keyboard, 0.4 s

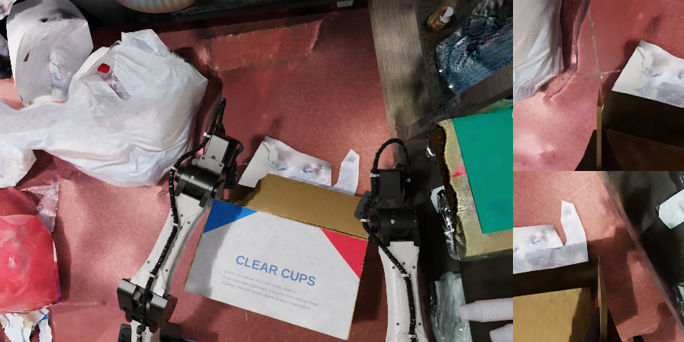R 207 1051 -21, 10 99 10, 91 -5 -42, 3. L -178 1062 75, -6 98 19, 100 7 -6, 3. Camera 1302, -8 99 7, 100 8 0

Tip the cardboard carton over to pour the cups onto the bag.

R> f4 w3 k1 x3 L> d1 f4 w4 k1 x3
